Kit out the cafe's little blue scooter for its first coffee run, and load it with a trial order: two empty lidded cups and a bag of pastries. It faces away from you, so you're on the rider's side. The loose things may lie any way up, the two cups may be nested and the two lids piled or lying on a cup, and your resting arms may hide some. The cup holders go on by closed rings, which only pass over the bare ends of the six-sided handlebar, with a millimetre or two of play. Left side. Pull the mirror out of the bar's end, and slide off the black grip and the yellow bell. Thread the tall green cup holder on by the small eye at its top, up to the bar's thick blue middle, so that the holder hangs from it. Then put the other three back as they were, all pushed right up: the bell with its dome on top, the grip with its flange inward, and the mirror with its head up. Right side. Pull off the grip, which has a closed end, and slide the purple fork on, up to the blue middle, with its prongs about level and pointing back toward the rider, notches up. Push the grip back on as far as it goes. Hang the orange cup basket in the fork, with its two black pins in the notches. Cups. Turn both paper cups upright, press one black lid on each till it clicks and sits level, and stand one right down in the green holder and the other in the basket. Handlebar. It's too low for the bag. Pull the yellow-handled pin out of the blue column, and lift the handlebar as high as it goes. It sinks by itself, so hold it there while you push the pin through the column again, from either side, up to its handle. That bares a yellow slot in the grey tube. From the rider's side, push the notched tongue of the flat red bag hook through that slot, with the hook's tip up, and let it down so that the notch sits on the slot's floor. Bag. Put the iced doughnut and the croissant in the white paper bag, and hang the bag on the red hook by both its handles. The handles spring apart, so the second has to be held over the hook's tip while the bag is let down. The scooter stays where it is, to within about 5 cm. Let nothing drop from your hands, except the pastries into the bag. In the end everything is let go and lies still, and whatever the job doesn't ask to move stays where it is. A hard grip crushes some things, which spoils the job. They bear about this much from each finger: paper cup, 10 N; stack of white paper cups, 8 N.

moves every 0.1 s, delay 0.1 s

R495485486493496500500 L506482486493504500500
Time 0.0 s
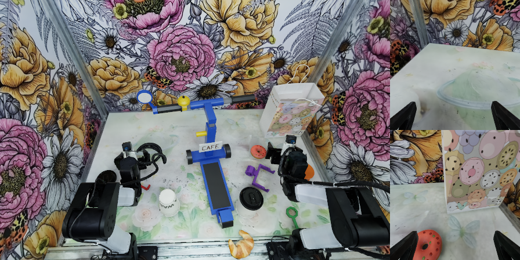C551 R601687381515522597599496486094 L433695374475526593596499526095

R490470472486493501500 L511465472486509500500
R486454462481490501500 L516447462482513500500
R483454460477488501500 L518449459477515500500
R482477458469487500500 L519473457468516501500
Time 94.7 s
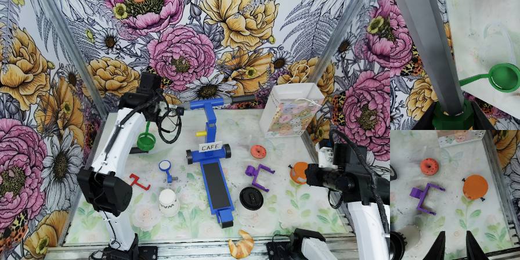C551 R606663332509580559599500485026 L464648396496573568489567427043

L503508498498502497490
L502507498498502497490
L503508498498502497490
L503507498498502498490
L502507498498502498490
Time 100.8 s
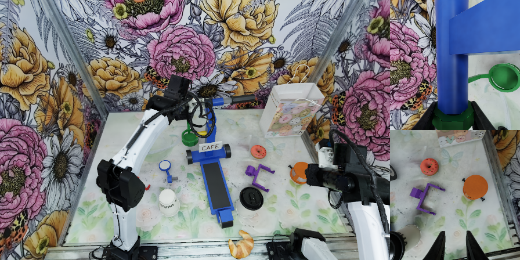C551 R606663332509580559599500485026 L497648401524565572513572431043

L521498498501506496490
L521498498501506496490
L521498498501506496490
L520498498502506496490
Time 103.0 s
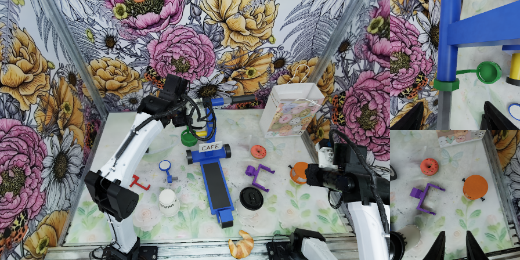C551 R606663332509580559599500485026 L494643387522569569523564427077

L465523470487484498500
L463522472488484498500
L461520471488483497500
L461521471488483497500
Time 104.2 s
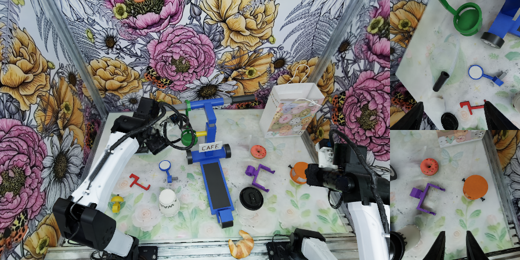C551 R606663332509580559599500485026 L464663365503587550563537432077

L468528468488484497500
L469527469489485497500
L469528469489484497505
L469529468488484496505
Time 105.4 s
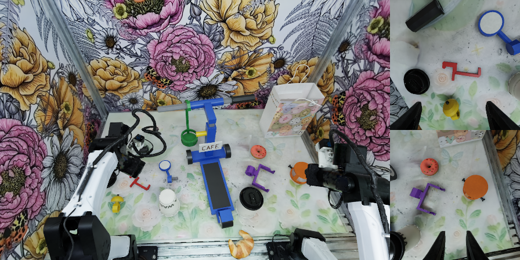C551 R606663332509580559599500485026 L436685344495597524593514466081

L479527467488484496500
L482524469489486497500
L483524468488486497500
L485522470489487496500
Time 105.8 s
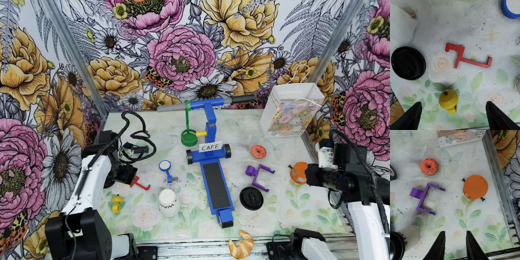C551 R606663332509580559599500485026 L430692337495599516598508480081

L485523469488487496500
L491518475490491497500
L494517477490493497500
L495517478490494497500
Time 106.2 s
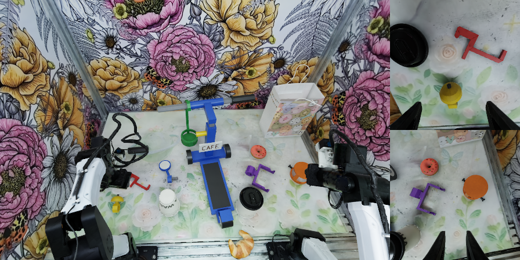C551 R606663332509580559599500485026 L425695333495599511599506491081

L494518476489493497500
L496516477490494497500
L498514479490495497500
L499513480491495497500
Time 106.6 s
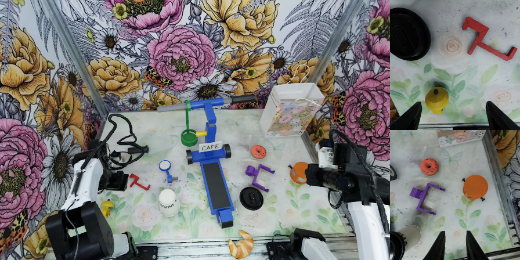C551 R606663332509580559599500485026 L422698330496600507600504498081

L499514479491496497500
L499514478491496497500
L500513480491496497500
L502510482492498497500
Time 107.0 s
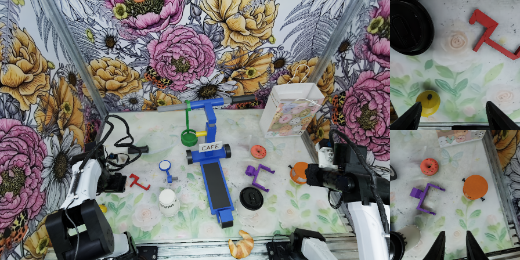C551 R606663332509580559599500485026 L421700328497600504600503502081

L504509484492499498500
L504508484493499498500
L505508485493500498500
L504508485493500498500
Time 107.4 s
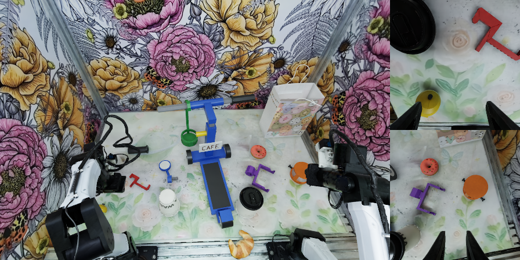C551 R606663332509580559599500485026 L420700328497600504600503503081

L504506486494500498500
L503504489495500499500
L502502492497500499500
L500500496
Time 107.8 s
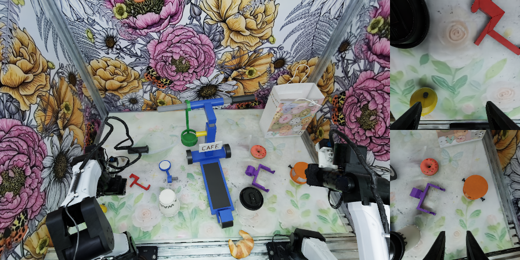C551 R606663332509580559599500485026 L422702325499600499600501503081

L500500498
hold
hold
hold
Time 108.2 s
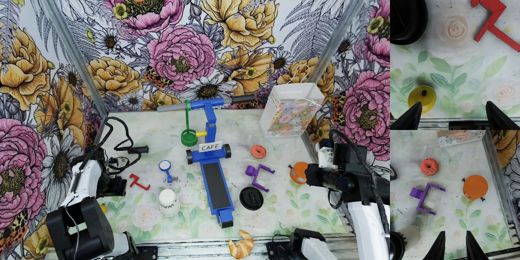C551 R606663332509580559599500485026 L422702324500600499600500503081

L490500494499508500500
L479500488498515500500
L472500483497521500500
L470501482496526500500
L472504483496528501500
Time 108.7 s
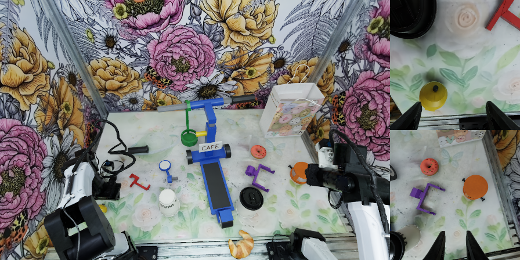C551 R606663332509580559599500485026 L414703319500600496600499492081

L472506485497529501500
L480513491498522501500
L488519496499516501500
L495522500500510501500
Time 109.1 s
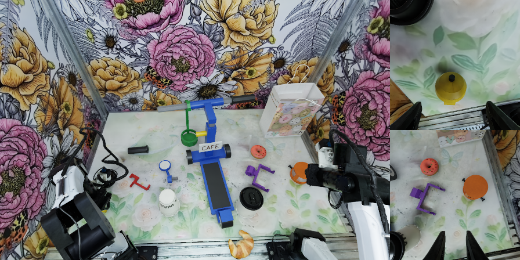C551 R606663332509580559599500485026 L408706314500600492596498472081

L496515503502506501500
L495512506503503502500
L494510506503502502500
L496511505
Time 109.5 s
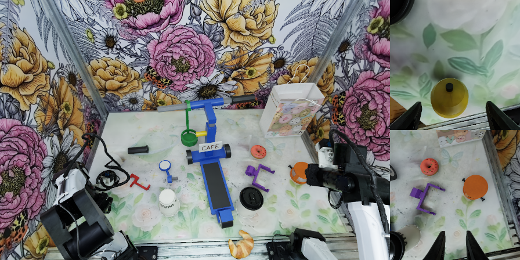C551 R606663332509580559599500485026 L408711314500600493595498468081

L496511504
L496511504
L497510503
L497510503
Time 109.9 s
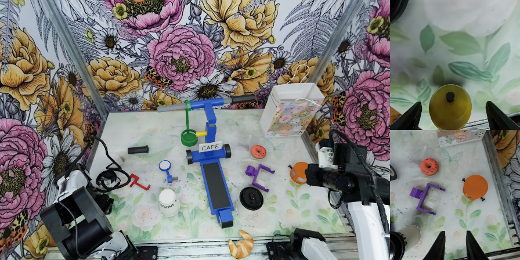C551 R606663332509580559599500485026 L408714314500600493595498468081

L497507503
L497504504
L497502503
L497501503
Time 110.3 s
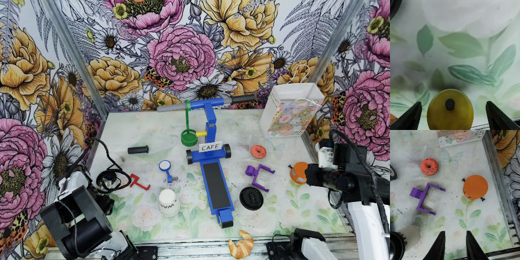C551 R606663332509580559599500485026 L407715314499600493595499468081

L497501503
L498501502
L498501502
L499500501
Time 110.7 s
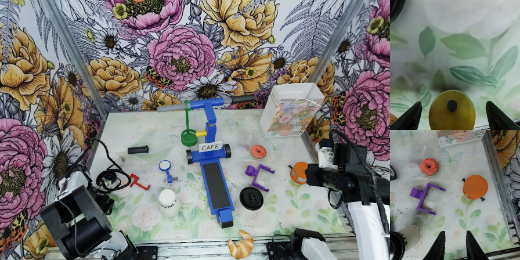C551 R606663332509580559599500485026 L407715314499600494595499467081

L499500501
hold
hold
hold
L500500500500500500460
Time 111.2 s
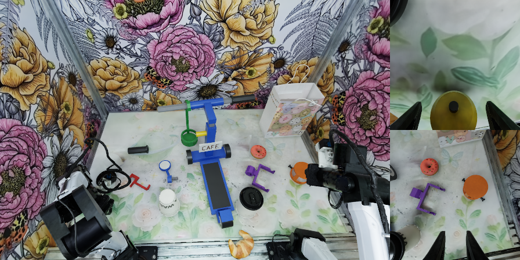C551 R606663332509580559599500485026 L407715315499600494594499467081

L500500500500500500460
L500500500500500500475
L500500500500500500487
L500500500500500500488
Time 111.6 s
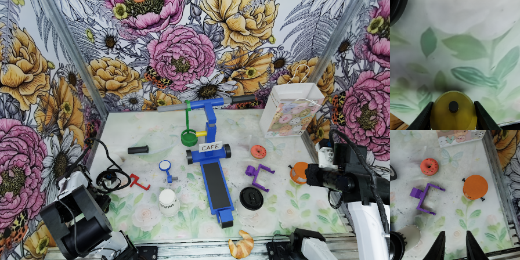C551 R606663332509580559599500485026 L407715315499600494594499467051

L500500500500500500487
L500492500
L500484500
L500473500
L499463501
L499469501
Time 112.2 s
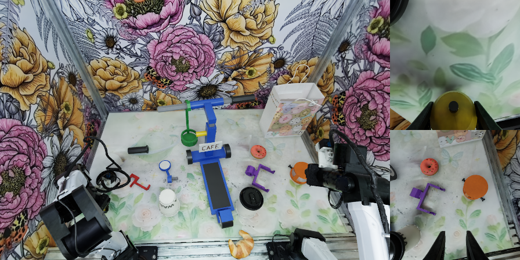C551 R606663332509580559599500485026 L407713315499600493594498467051

L501479498
L503490496
L502492497
L501492500
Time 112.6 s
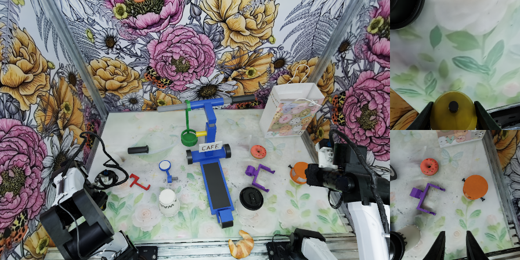C551 R606663332509580559599500485026 L407708315499600493594498467051

L500492501
L499493502
L499494502
L500497501
